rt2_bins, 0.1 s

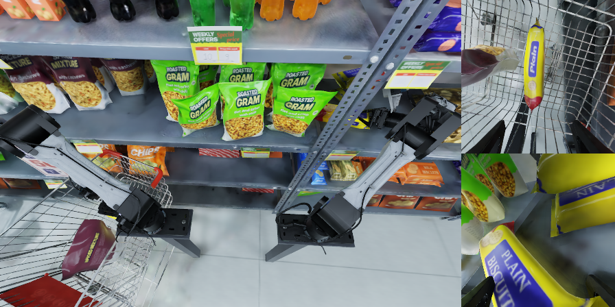R 432 -467 31, 59 72 -36, 54 -68 -49, 95. L 103 456 -175, 1 21 -98, 99 -11 -1, 73. Camera -139 3 651, 51 2 -86, 5 -100 0

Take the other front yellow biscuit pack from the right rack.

0 123 129 129 129 131 127 0 128 128 128 128 128 128 54
